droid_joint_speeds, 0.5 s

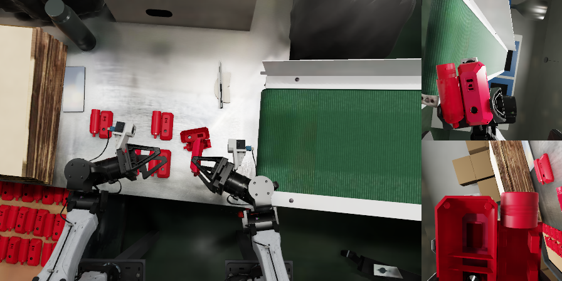R joints 8 78 34 34 -56 95, 328 -46 225, 44 89 -10, -27 2 -96, 71. L joints -4 88 44 40 71 -95, 348 48 256, 27 -96 -3, 15 2 99, 94. Camera 286 -92 1083, 12 1 -99, 0 -100 -1

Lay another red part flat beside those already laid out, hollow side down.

[-0.06, -0.04, -0.06, 0.17, -0.13, 0.12, 0.37, -0.03, 0.01, -0.04, 0.12, 0.05, -0.10, 0.00]
